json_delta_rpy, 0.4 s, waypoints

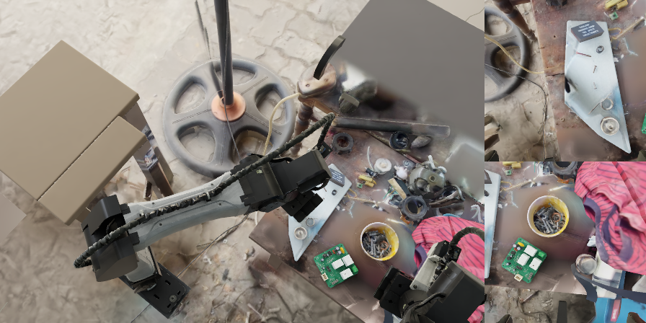R 283 -222 258, 44 5 -90, 11 -99 0, 76. L 340 59 190, 44 -7 -89, -19 -98 -2, 93. Camera 60 -12 1067, 28 21 -94, 60 -80 0

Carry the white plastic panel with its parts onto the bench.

{"right": {"position": {"x": -0.2, "y": 0.0, "z": -0.1}, "grip": 0.82}, "left": {"position": {"x": -1.4, "y": -1.7, "z": 11.0}, "rotation": {"roll": -1.5, "pitch": -1.1, "yaw": -1.0}}}
